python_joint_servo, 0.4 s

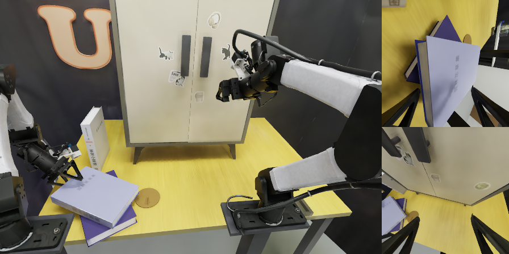R joints 5 54 52 -35 -8 -5, 302 -259 426, 78 21 -59, 26 -97 -1, 91. L joints 19 135 64 -45 38 51, 270 298 91, -13 -69 -71, -33 -65 69, 92. Camera -321 -18 683, 84 -15 -52, -14 -99 7
right.servo_j([0.089, 0.945, 0.906, -0.607, -0.132, -0.095])
right.gripper.move(0.091)
left.servo_j([0.339, 2.357, 1.112, -0.787, 0.662, 0.893])
left.gripper.move(0.092)

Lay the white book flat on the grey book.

right.gripper.move(0.092)
left.servo_j([0.291, 2.113, 1.283, -0.901, 0.520, 0.613])
